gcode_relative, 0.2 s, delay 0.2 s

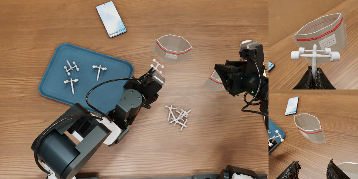R 324 -225 222, 71 43 -56, 36 -90 -24, 29. L 356 -26 109, 84 -49 -23, -54 -77 -34, 4. Camera 30 40 900, 32 -1 -95, -3 -100 0

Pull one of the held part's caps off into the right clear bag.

T1 G91 G1 X15.9 Y-1.4 Z-0.5 A-0.6 B3.3 C4.0 S28.2
T2 G91 G1 X6.4 Y-19.6 Z5.9 A1.2 B-2.9 C-4.1 S0.0
